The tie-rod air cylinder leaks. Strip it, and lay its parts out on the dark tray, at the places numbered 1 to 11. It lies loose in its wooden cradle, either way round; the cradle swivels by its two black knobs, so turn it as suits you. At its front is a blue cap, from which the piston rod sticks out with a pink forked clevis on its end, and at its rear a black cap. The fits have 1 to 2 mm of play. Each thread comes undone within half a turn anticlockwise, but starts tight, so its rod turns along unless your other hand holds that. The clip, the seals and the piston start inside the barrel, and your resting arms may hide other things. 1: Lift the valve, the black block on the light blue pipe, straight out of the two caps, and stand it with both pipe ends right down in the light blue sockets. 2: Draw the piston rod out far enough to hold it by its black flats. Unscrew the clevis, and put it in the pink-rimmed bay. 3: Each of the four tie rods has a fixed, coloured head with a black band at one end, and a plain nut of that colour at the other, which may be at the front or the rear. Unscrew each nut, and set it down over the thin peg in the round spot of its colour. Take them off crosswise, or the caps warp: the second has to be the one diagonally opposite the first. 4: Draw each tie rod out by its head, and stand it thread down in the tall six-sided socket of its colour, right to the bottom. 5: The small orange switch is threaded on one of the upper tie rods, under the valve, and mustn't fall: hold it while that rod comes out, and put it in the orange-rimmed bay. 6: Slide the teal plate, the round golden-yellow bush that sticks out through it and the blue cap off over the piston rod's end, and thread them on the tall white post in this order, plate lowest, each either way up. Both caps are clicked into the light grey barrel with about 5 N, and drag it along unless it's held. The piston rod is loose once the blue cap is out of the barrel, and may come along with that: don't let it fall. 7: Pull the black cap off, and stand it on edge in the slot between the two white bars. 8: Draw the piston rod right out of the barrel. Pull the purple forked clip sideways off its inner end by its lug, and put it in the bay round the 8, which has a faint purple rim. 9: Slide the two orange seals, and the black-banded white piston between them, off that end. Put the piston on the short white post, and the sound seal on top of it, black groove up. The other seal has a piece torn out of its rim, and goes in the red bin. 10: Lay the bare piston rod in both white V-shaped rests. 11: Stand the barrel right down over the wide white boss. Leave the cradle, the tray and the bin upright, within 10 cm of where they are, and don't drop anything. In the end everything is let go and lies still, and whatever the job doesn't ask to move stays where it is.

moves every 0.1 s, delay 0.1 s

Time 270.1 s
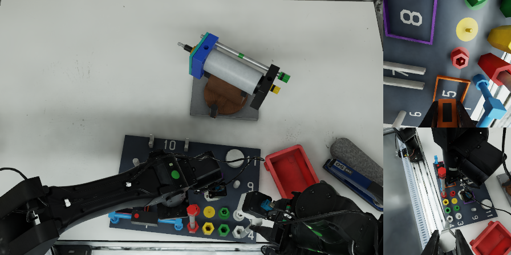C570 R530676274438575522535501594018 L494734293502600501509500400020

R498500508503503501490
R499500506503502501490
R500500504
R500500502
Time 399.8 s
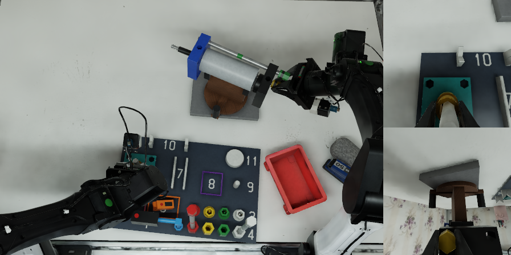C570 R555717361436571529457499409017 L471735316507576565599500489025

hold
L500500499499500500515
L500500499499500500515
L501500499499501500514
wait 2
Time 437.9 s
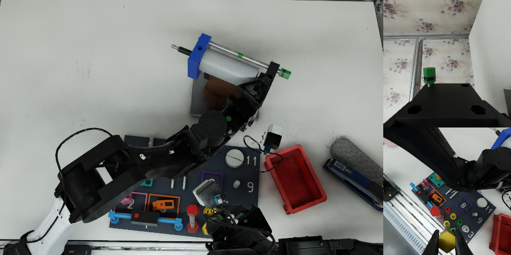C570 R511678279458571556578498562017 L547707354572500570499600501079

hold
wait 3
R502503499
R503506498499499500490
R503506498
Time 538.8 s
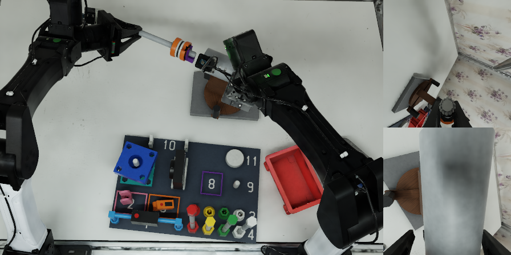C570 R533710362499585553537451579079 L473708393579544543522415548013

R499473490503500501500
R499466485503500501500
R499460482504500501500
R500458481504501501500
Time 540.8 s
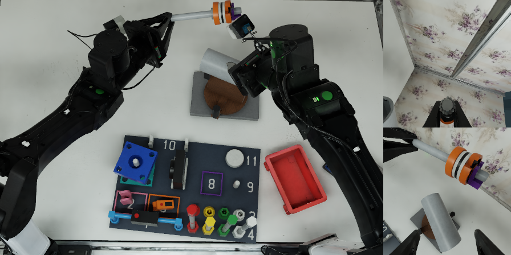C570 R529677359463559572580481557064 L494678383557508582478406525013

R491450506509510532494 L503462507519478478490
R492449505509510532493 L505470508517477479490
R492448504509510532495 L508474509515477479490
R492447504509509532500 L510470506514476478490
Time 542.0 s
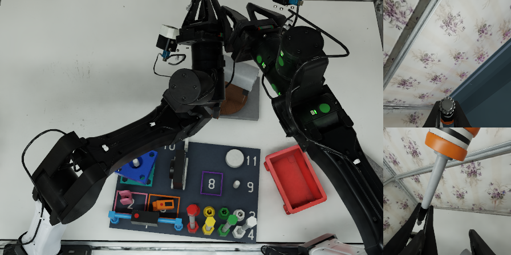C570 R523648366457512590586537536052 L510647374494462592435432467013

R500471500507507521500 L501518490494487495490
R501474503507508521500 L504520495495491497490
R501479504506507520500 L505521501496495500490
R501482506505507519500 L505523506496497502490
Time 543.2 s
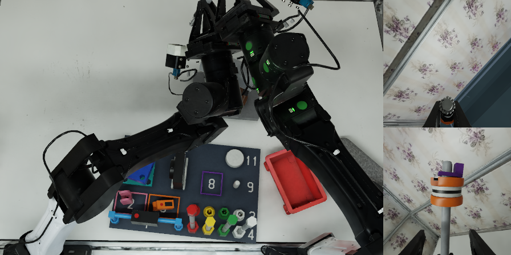C570 R521638370470489595571564530052 L510651371480467592435434462013

R501495497502501504500 L500498500
R501496497502501503500 L500498500
R500496497501501503500 L500498500
R501496497
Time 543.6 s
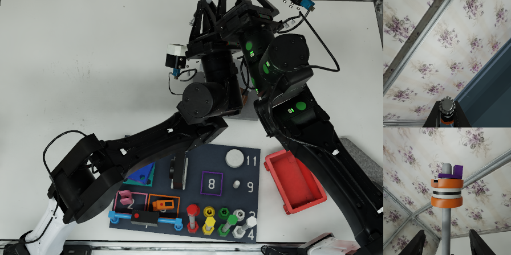C570 R521638370471487595570565530052 L510651371480467592435434462013

R501496498
R501497498
R501497498
R501498498
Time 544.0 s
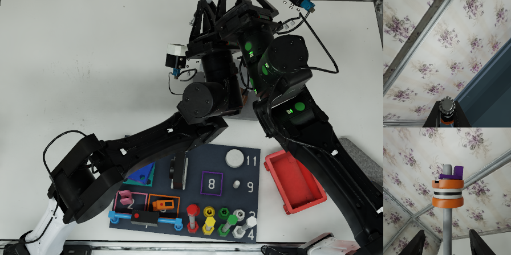C570 R521637370472486595569566530052 L510651371480467592436433462013

R500498498
R500498498
R500498498
R501498499
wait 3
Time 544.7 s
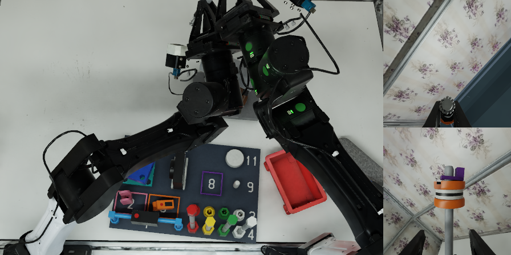C570 R522637370472486595569566530052 L510651371480467592436433462014

hold
R500501504501500500500
R499502509
R498502512
R496504516502500500500
R496504514
R497501511
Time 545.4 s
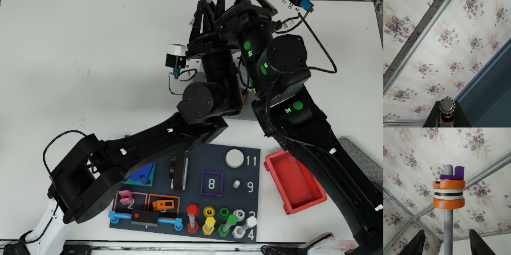C570 R521638371472485595569566531052 L510651371480467592436433462014

R499496507
R499494506
R499496506
R499496506
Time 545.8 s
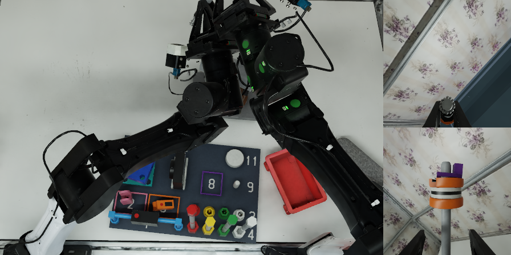C570 R521638372472485595569566531052 L510651371480467592436433462014

R498499507
R497501507
R497504507
R497505507
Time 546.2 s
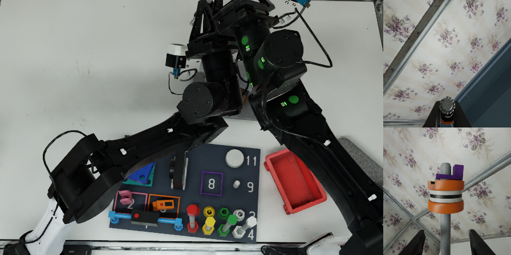C570 R520638374472484595568566532052 L510651371480467592436433462013

R497503507
R497502508
R497499508
R498498508
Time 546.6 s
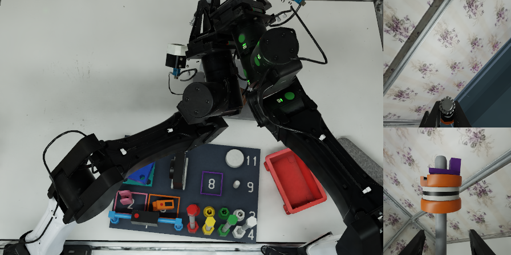C570 R519640376471484595568566532052 L510651371480467592436433462014

R498497508
R498496508
R498495507
R498494505
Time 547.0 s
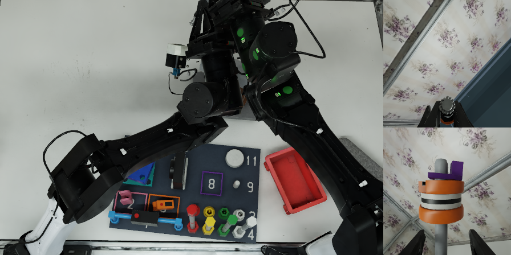C570 R519639379472483594568566532052 L510651371480467592436433462014

R499495504
R499496504
R499502504497500498500
R499507504496500498500
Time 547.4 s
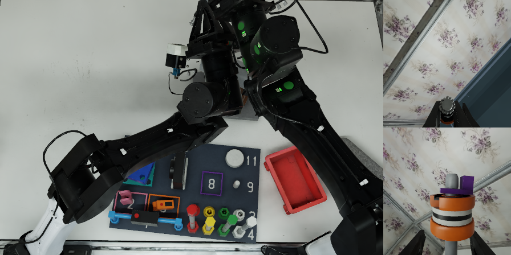C570 R519634379472480594567566534052 L510651371480467592436433462013

R499511504496500498500
R499511504496500498500
R499510503497500498500
R499509503497500498500
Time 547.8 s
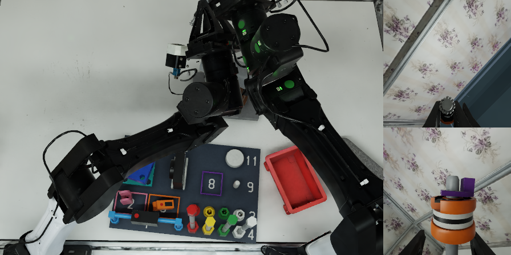C570 R519634379472481594567566534052 L510651371480467592436433462014

R498508502497500499460
R499506502498500499460
R499503501499500499466
R500500500500500500487
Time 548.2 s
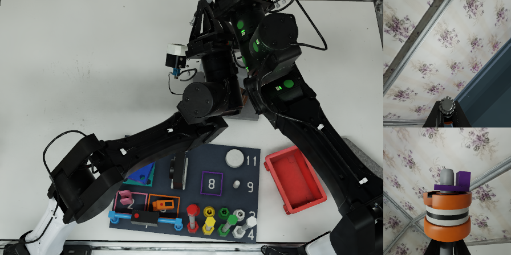C570 R519636380472483594568566532014 L510651371480467592436433462013

R500500500500500500487
R500500500500500500487
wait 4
L500500499500500500522
L500500499500500500522
L500500499500500500518
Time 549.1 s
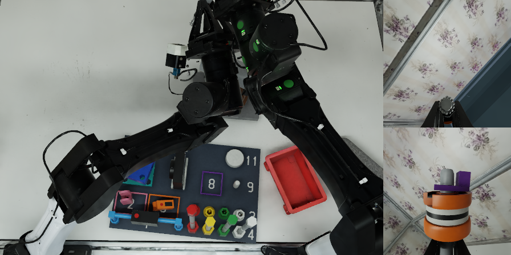C570 R518637380471484595568566531014 L510651371480467592435434462025

R501494498 L500502500
R502490497503500502490 L500503501
R502490497503500502490 L500503501
R501490497503500502490 L500508494
R501491497503500502490 L500512487
R502490497503500502490 L499516481
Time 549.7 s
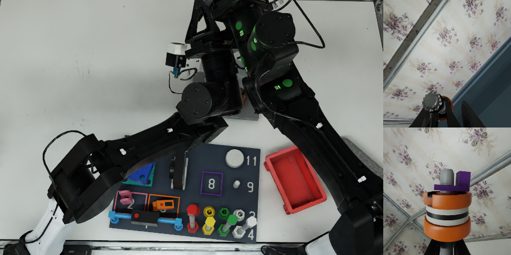C570 R518639381471486595569566530014 L510650370480466592435434462034

R502491498 L499519478
R502493498 L500519477
R502495498 L499519480
R502496498 L497517484498498500500
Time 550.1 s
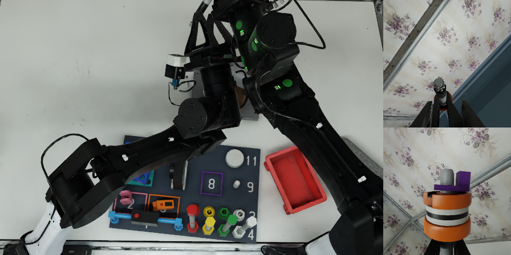C570 R518638381471485594568566532014 L510653364481465592434435462034

R501497498 L496514490498497501500
R501498499 L497513491497498501500
R501498499 L498514491497498501500
R501498499 L499517490496498502500
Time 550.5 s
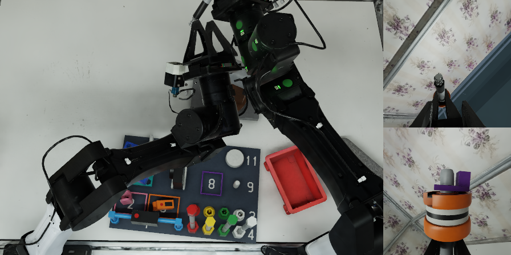C570 R518637381471484594568566532014 L509654361480465591434436461034

R501498498 L500517490497498502500
R501498499 L500517491496498503500
L500516493496498503500
L501515496496498503500
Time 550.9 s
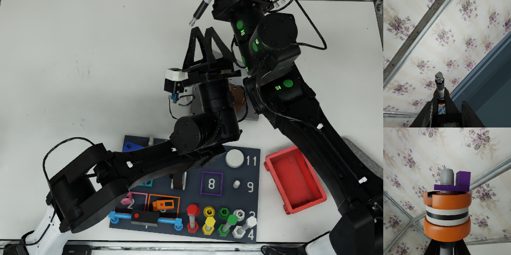C570 R518637380471483594568566532014 L509655359480465591433437461034

L501513497496499503500
L501513498496499503500
L501513499496499503500
L502513499496499503500
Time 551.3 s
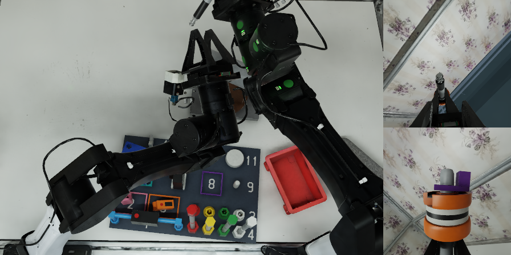C570 R518636380471483594568566533014 L508656358480465591434436461034

L502511499497499502500
L502508500498499502500
L501506500
L501505501
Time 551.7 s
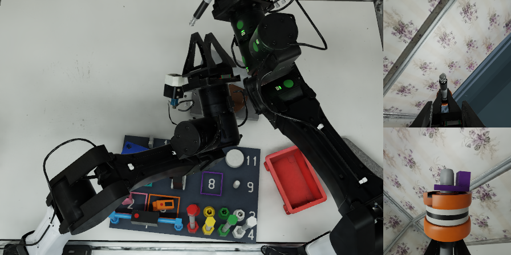C570 R518636380471483594568566533014 L508658357479467592435435462034

L501505501
L501504501
L501503501
L502504501
